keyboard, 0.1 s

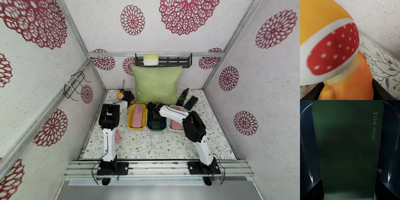R 55 772 408, 0 98 19, 100 0 -4, 75. L -225 755 664, -16 59 79, 83 -35 43, 63. Camera 793, 0 77 64, 100 0 0

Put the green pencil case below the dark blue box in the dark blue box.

R> r7 z11 L> d1 r15 s5 x4
